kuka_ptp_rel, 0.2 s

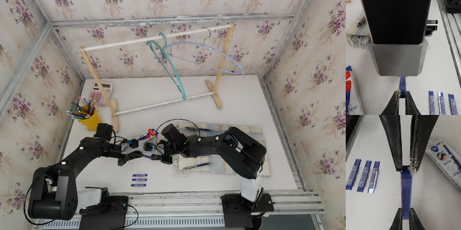R joints 53 110 55 6 -31 -29, 199 100 49, -6 75 -65, 100 8 -1, 10. L joints -4 75 32 -37 54 76, 195 156 96, 7 -81 -58, -100 -9 0, 10. Camera -129 -7 923, 54 1 -84, -1 -100 -2

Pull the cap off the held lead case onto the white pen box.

R: PTP_REL {A1 0.00, A2 -0.01, A3 0.00, A4 -0.06, A5 0.01, A6 0.00}
R: GRIP(0.0)
L: PTP_REL {A1 0.67, A2 -0.19, A3 0.65, A4 -1.71, A5 0.12, A6 1.10}
L: GRIP(5.0)
